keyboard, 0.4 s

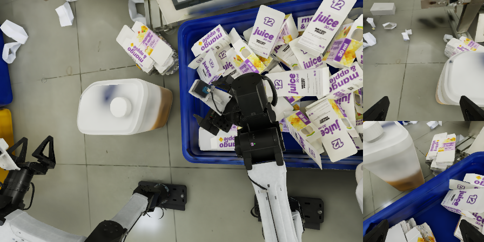R -180 633 29, -81 53 27, 44 23 87, 95. L -645 505 -84, -9 54 83, 100 4 8, 94. Camera 854, -37 93 -4, 93 37 0

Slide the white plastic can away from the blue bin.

R> a63 f20 w13 i5 q15 j7 L> a13 s1 i1 q3
